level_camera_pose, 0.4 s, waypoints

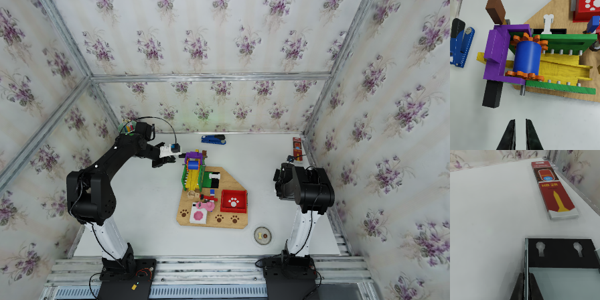R 318 863 574, 29 53 80, 94 0 -34, 3. L -241 721 540, 56 79 25, 11 22 -97, 11. Camera 887, 0 77 64, 100 0 0
R580716394529553580594500466003 L440680385556579525511522403011

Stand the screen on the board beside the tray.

R570702394524565572597485481000 L440680385556579524510522403011
